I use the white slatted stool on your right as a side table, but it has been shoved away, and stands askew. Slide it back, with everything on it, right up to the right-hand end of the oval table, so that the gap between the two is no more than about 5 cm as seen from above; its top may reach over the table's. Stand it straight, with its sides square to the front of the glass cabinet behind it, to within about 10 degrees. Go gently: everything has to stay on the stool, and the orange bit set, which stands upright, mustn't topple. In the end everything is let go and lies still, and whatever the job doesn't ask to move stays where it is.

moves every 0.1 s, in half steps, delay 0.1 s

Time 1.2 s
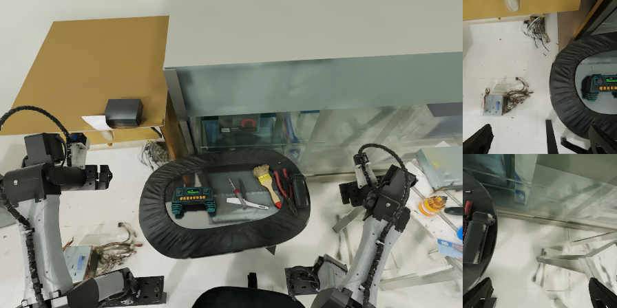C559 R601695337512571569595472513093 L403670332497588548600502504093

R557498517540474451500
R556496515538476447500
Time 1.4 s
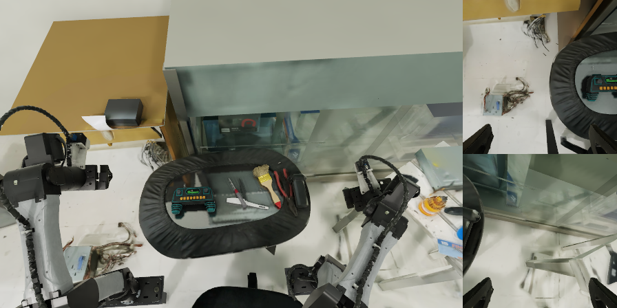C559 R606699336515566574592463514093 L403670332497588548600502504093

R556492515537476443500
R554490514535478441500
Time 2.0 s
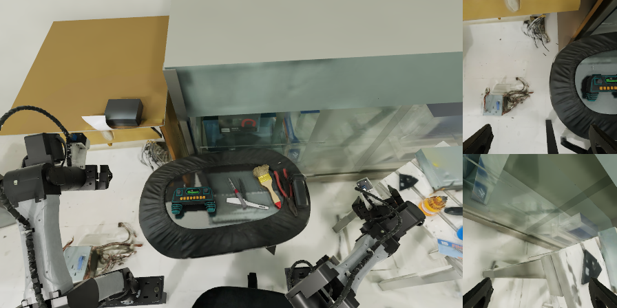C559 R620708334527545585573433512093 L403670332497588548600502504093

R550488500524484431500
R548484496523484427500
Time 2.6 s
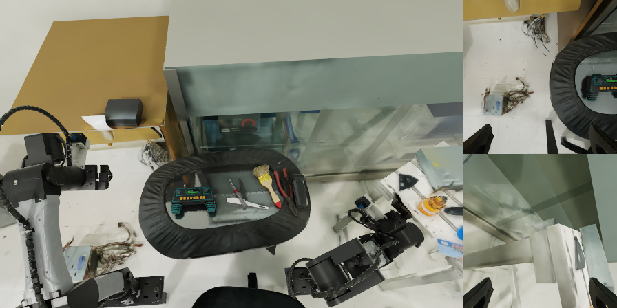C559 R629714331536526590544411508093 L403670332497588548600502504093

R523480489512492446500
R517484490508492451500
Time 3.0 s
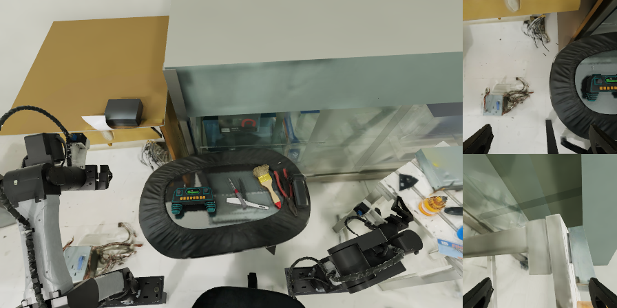C559 R633717329538518591528404507093 L403670332497588548600502504093

R507476493507494459500
R503480496506496467500
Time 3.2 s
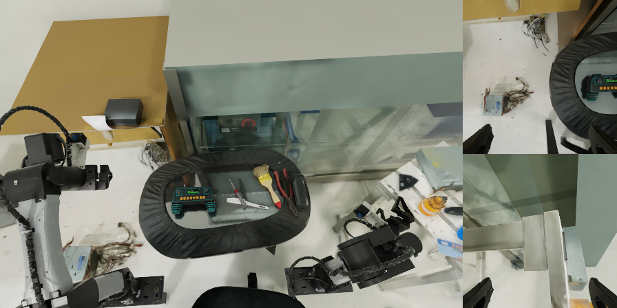C559 R634717328539514591521402506093 L403670332497588548600502504093

R505480493504496467500
R505482493504496467500
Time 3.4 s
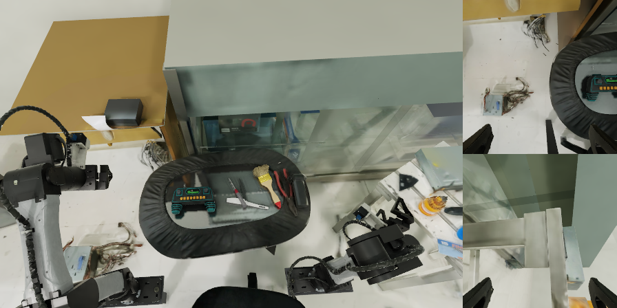C559 R635717328539511591515401505093 L403670332497588548600502504093

R503486494503496473500
R500486496502496482500
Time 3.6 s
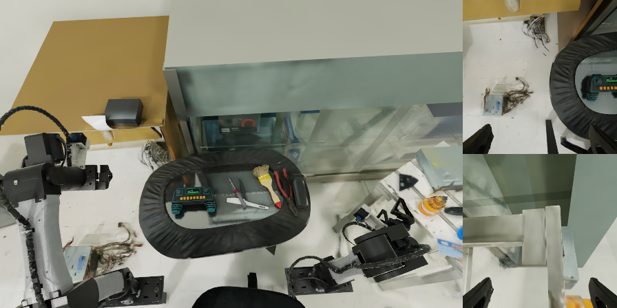C559 R636717327540509591511401505093 L403670332497588548600502504093

R496480500502496486500
R496484500503498490500
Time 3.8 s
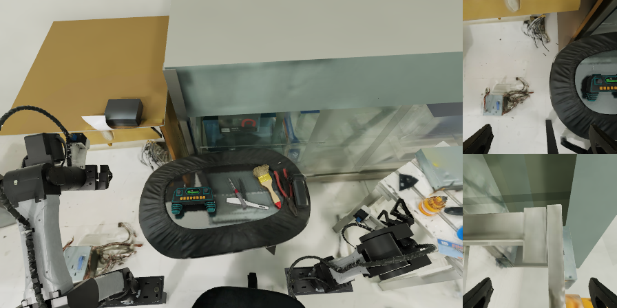C559 R636716327539508592508400505093 L403670332497588548600502504093

R496486500501498492500
R498488500501498492500
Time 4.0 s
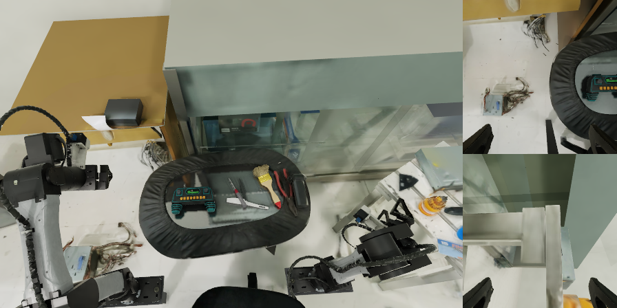C559 R636716327540507592507400505093 L403670332497588548600502504093

R498490500501498494500
R498490500501498494500
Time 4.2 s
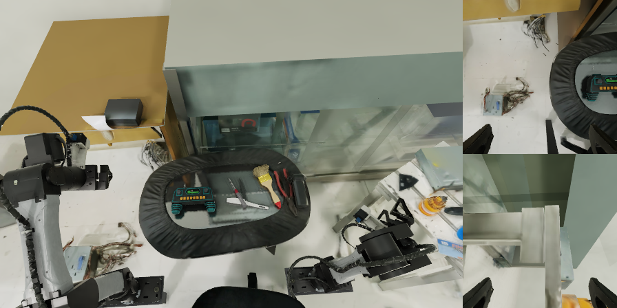C559 R636716327540507592507400505093 L403670332497588548600502504093

R498490500
R498490500
R498490500
R498490500
R498492500
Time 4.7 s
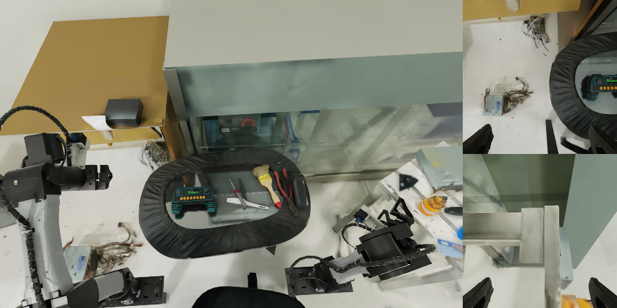C559 R635716327539507592506400505093 L403670332497588548600502504093

R498494498
R500496498
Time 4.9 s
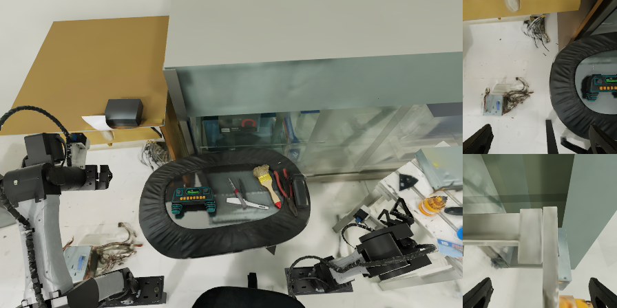C559 R635715327539506592504400505093 L403670332497588548600502504093

hold
hold
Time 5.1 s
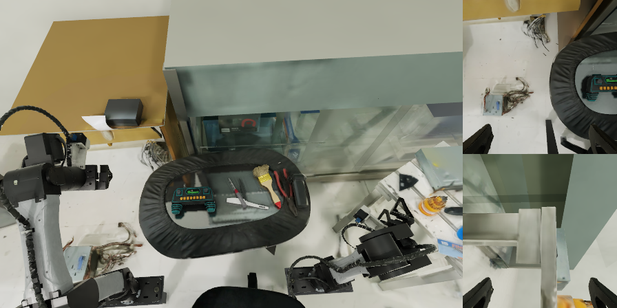C559 R635715327539506592504400505093 L403670332497588548600502504093

hold
R508498501
R514498502
R533498508502502500500
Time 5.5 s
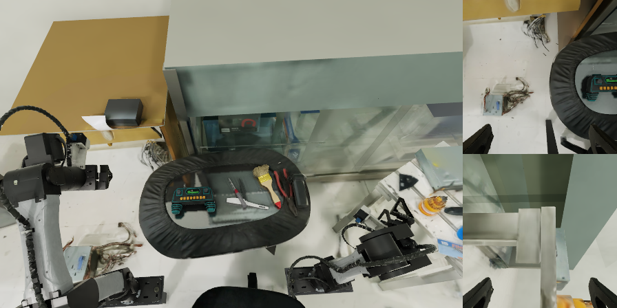C559 R635715327539505592504400504093 L403670332497588548600502504093

R550498510504504500500
R552500514504506501500
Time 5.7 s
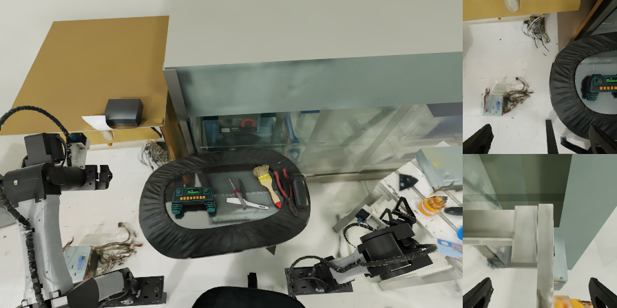C559 R639714328539505592502400504093 L403670332497588548600502504093

R548498514504508501500
R538494513504508501463
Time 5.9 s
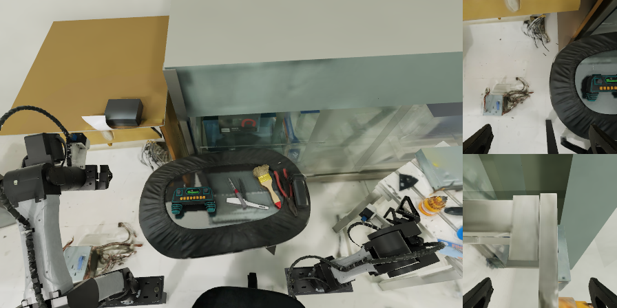C559 R642714329540504592502400503093 L403670332497588548600502504093

R533496510504508501463
R521500507504506503460
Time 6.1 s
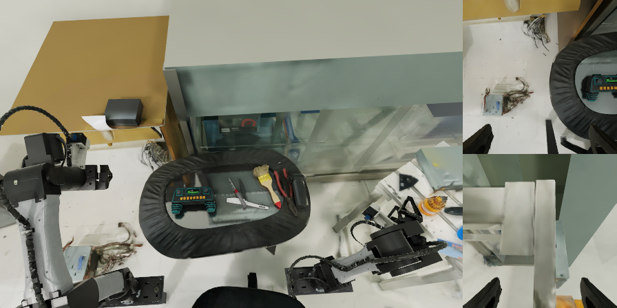C559 R645714329541503591501400503057 L403670332497588548600502504093

R513502506503504506460
R509500505503502506460
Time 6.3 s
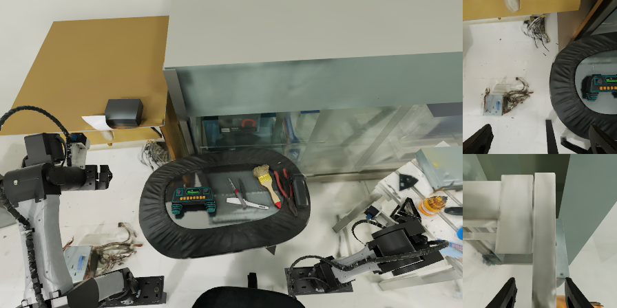C559 R645714329542503591501400502029 L403670332497588548600502504093

R507500505502502504471
R507506505501502506484
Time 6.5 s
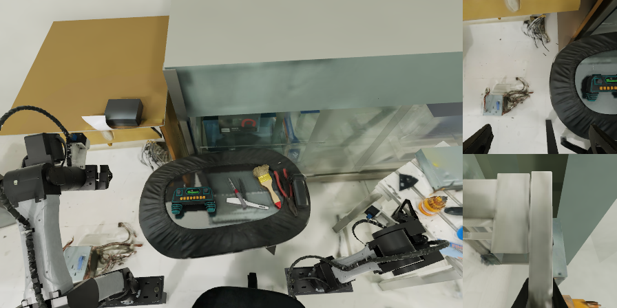C559 R645713329542501591500400502017 L403670332497588548600502504093

R507506505501502506484
R507506505501502506484
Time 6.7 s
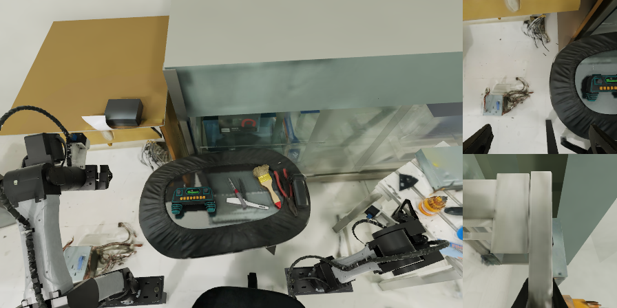C559 R645713329542501591500400502017 L403670332497588548600502504093

R501492512501504506490
R498478518503504506490
R493468527503506506490
R488458534504506503490
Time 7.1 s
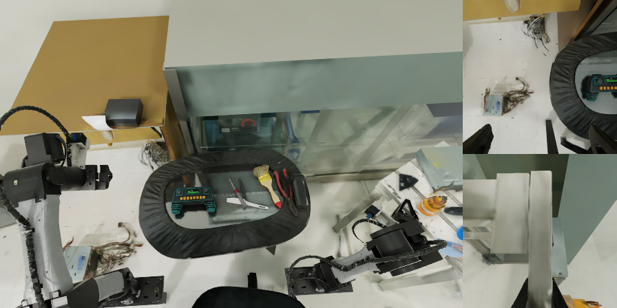C559 R645713330544504590502400503017 L403670332497588548600502504093

R483448538506506503490
R479438543508504501490
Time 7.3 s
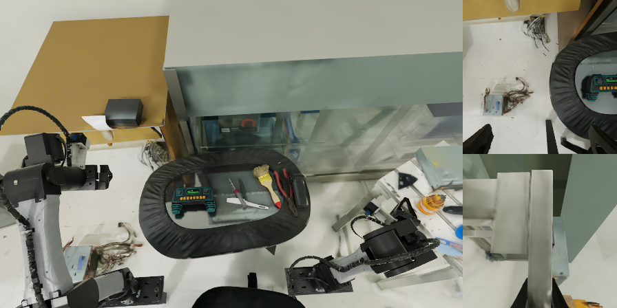C559 R644713331546507588504400506018 L403670332497588548600502504093

R472436550510504499490
R466432555513504492490
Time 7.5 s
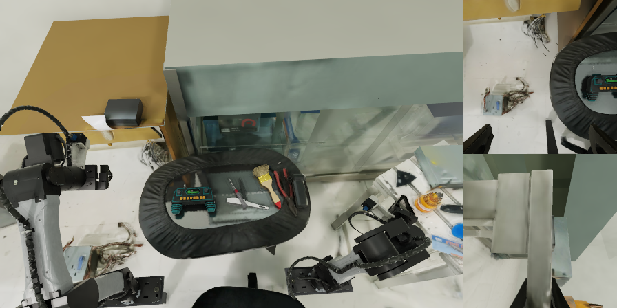C559 R643713334549510587508401508019 L403670332497588548600502504093

R459432561515504488490
R452432566516504486490
